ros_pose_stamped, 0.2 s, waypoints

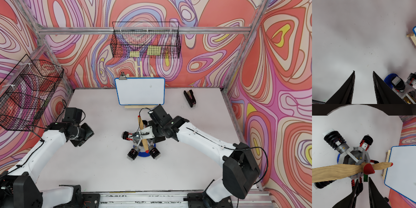R 279 -23 171, 34 47 -82, 84 24 49, 19. L 281 293 127, 38 -2 -93, 63 -73 27, 37. Camera -124 -58 881, 64 0 -77, -1 -100 0
right_pose: {position: {x: 0.2787, y: -0.0228, z: 0.1710}, orientation: {x: 0.535, y: 0.789, z: 0.303, w: 0.008}}
right_gripper: {position: 0.0186}
left_pose: {position: {x: 0.2807, y: 0.2926, z: 0.1274}, orientation: {x: 0.913, y: 0.360, z: 0.175, w: 0.079}}
left_gripper: {position: 0.0372}

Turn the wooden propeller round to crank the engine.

right_pose: {position: {x: 0.2615, y: -0.0375, z: 0.1959}, orientation: {x: 0.524, y: 0.807, z: 0.270, w: 0.017}}
right_gripper: {position: 0.0181}
left_pose: {position: {x: 0.2807, y: 0.2901, z: 0.1263}, orientation: {x: 0.915, y: 0.355, z: 0.175, w: 0.080}}
left_gripper: {position: 0.0371}
